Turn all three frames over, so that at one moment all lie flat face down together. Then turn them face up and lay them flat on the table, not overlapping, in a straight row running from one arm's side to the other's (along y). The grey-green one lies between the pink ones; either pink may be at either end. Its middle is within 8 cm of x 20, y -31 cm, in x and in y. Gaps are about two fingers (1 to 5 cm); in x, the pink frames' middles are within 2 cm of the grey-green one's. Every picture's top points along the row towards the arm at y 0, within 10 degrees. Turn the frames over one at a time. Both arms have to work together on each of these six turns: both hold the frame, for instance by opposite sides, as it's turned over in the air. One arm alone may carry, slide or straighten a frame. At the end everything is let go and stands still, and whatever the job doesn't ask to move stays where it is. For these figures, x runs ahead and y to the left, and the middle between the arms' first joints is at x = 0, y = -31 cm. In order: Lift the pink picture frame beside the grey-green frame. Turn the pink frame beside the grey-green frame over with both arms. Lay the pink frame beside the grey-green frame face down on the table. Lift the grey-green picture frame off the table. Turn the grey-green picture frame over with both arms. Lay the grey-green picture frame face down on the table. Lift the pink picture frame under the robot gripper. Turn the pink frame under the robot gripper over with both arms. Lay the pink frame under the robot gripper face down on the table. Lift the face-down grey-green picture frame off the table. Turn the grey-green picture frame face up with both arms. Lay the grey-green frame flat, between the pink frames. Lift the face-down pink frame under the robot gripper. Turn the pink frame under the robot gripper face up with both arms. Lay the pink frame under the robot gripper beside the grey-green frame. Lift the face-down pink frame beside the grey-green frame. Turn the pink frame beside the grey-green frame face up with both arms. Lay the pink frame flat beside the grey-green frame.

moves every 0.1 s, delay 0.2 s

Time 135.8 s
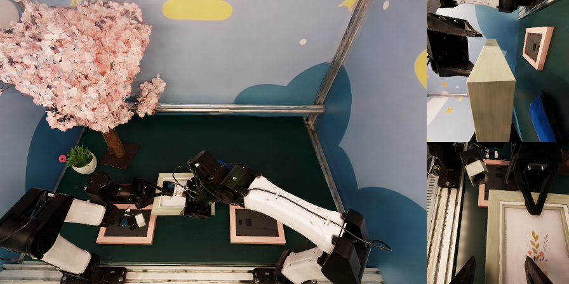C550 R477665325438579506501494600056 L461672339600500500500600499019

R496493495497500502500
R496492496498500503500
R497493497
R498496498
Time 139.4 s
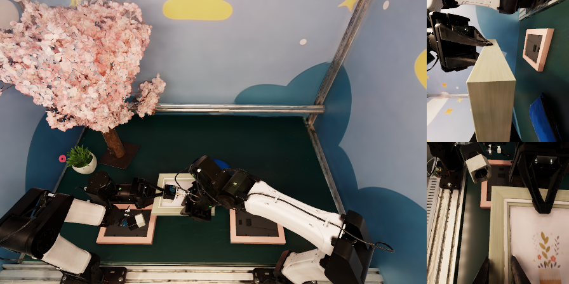C550 R477669324436577504502496600025 L461671338600500499500600498019

hold
L500501500501500500529
L499501500501500500529
L499501500500500500524
R497494502502500503490 L500503497
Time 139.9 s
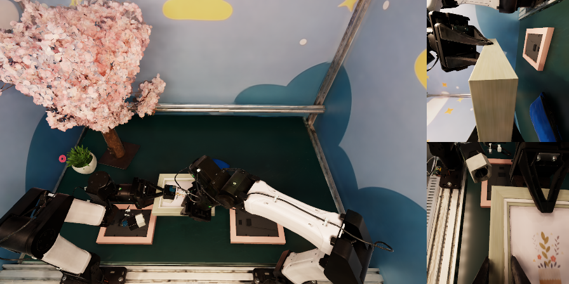C550 R477670323438578503502497600025 L461671339600500500500600499034

R497494502502500503490 L500502496
R497494502502500503490 L500502497
R497494502502500503490 L500502497
R510488502501500503490 L489502497499498501537
R522483501500499503490 L479502497499495501537
R523496493500499504490 L471503497498492500520
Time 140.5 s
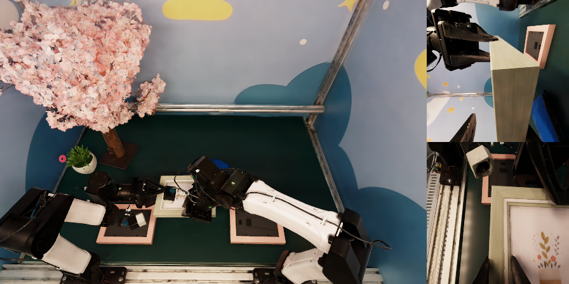C550 R477671323439579503502498600025 L461671339600500501500600500055

R518512484500498504490 L471503495498493500500
R509520481500496503490 L479503493497496500500
R495526483499496504490 L489501493
R484524488501497507490 L496500492
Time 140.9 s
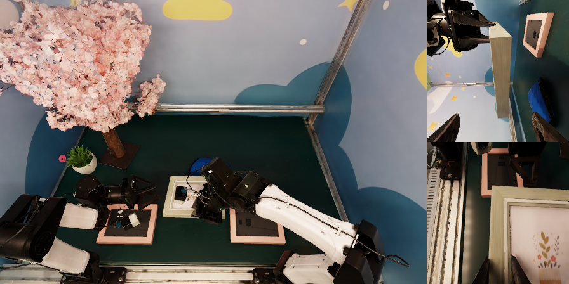C550 R486672321439579503505500600025 L453672341599500511500600501083

R478527488502498508490 L499501493497502500500
R481515494503499508490 L499502493497501500500
R481515500503501508490 L499502494496501500500
R481521504503502508490 L499502494496501500500
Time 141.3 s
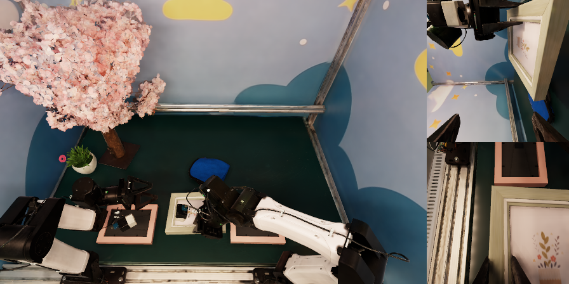C550 R485684314441581498501503600025 L451671340599500512500600502083

R483533501502501507490 L499501496497501500500
R486540501501500506490 L499502497
R487538504502500507490 L499502498
R485524507503500509490
